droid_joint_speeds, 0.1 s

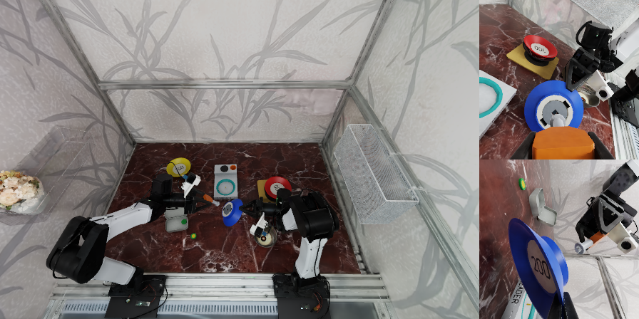R joints 12 109 25 67 -73 -104, 272 -86 102, 9 99 -8, 4 8 100, 3. L joints -19 86 39 14 59 0, 279 56 155, 12 -95 -30, -84 -26 48, 45. Camera -107 -85 905, 63 1 -78, 1 -100 -1

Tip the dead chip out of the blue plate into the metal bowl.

[0.00, 0.00, 0.00, 0.00, 0.01, 0.00, 1.00, 0.02, 0.30, 0.33, -0.49, 0.33, 1.01, 1.00]
